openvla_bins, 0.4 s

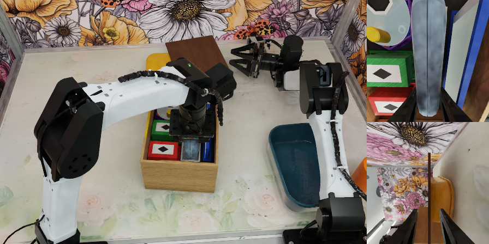R 164 -212 1106, -98 -17 13, 0 61 79, 42. L 20 41 851, 1 47 88, 100 4 -3, 38. Camera 813, 0 -61 -79

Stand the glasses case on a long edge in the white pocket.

128 128 128 128 128 128 115 127 133 133 128 127 128 0
